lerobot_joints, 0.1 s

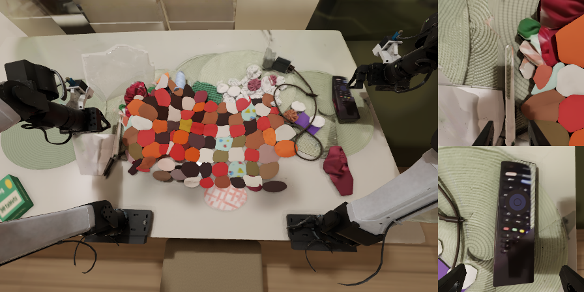R joints -23 119 102 -55 -6 -18, 443 -482 112, 32 -2 -95, -7 -100 0, 94. L joints 18 82 54 -46 5 9, 288 388 93, 30 2 -95, 12 -99 2, 36. Camera 54 -8 559, 35 2 -94, 3 -100 -1
{"right_j1.pos": -23.0, "right_j2.pos": 118.7, "right_j3.pos": 102.1, "right_j4.pos": -55.4, "right_j5.pos": -5.9, "right_j6.pos": -18.4, "right_grip.pos": 100, "left_j1.pos": 17.8, "left_j2.pos": 81.5, "left_j3.pos": 54.1, "left_j4.pos": -45.6, "left_j5.pos": 4.6, "left_j6.pos": 9.5, "left_grip.pos": 38}

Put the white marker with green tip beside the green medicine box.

{"right_j1.pos": -23.0, "right_j2.pos": 118.7, "right_j3.pos": 102.1, "right_j4.pos": -55.4, "right_j5.pos": -5.9, "right_j6.pos": -18.4, "right_grip.pos": 100, "left_j1.pos": 17.1, "left_j2.pos": 82.6, "left_j3.pos": 54.2, "left_j4.pos": -44.7, "left_j5.pos": 2.8, "left_j6.pos": 8.2, "left_grip.pos": 38}
